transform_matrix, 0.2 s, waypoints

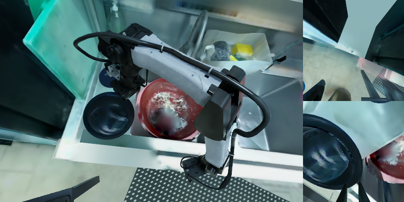R 313 -44 452, -13 13 -98, 47 -87 -18, 15. L 276 479 637, 49 1 -87, 2 -100 0, 92. Camera 93 -23 939, 34 -21 -92, -25 -96 12
right matrix: 0.876 0.466 -0.126 0.313 0.480 -0.867 0.133 -0.044 -0.047 -0.177 -0.983 0.452; gripper: 0.015
left matrix: 0.869 0.018 0.495 0.276 0.014 -1.000 0.012 0.479 0.495 -0.004 -0.869 0.637; gripper: 0.092

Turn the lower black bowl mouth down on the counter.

right matrix: 0.847 0.523 -0.094 0.315 0.531 -0.841 0.105 -0.045 -0.025 -0.139 -0.990 0.448; gripper: 0.014
